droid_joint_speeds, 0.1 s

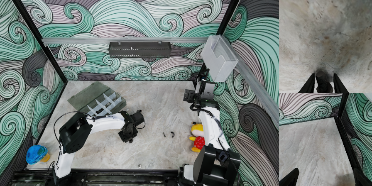R joints -14 78 66 -27 -3 -2, 400 -400 245, 76 -15 -64, -20 -98 0, 92. L joints -53 122 84 -52 0 -89, 230 -8 16, 0 -1 -100, 57 -82 1, 32. Camera -109 -85 866, 64 1 -76, 1 -100 -1

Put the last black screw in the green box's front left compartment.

[0.00, 0.00, 0.00, 0.00, 0.00, 0.00, 0.00, 0.00, 0.01, 0.00, 0.01, 0.00, 0.00, 0.67]
